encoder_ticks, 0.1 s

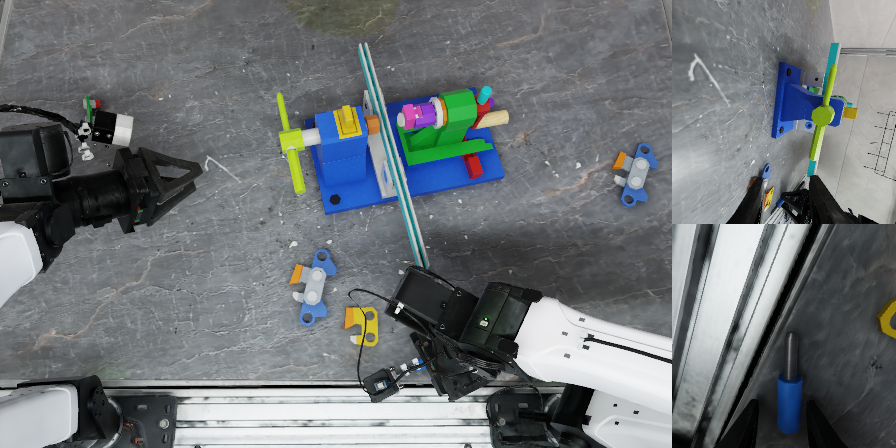R joints 60 74 31 -44 -5 -54, 77 -137 19, -6 10 -99, 91 42 -1, 35. L joints 3 78 33 -9 53 -42, 300 188 117, 41 -78 -47, 22 -42 88, 33. Camera 3 6 815, 32 -1 -95, -1 -100 1
2736,2889,2405,1547,1986,1432,35,2087,2935,2423,1948,2649,1566,33

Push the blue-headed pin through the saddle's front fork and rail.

2737,2891,2401,1571,1991,1444,23,2087,2935,2423,1948,2649,1566,34
